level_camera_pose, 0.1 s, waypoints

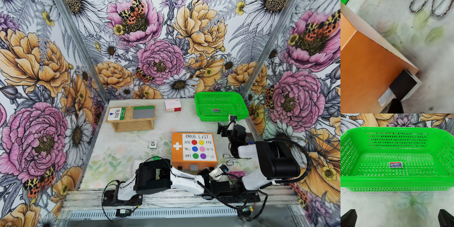R 370 764 554, 4 31 95, 100 -3 -3, 95. L 214 825 273, 25 66 71, 64 44 -63, 0. Camera 881, 0 76 65, 100 0 0
R593691388504531595600497497095 L553706318525566571564544437000

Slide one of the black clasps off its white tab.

L556708318527567569565540436000
